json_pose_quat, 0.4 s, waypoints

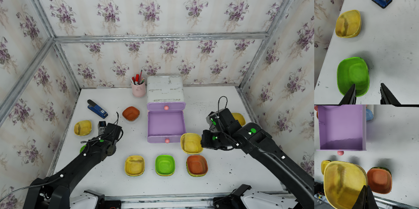R 209 -155 210, 36 32 -88, -1 -94 -34, 3. L 267 321 94, 47 46 -75, 31 -89 -35, 39. Camera -129 51 877, 64 -2 -77, -3 -100 0
{"right": {"position": [0.209, -0.155, 0.210], "rotation": [0.171, -0.968, 0.039, -0.179], "gripper": 0.003}, "left": {"position": [0.267, 0.321, 0.094], "rotation": [0.218, -0.930, -0.099, -0.278], "gripper": 0.039}}

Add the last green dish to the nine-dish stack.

{"right": {"position": [0.169, -0.183, 0.150], "rotation": [0.174, -0.969, 0.008, -0.173], "gripper": 0.000}, "left": {"rotation": [0.218, -0.930, -0.100, -0.279], "gripper": 0.040}}
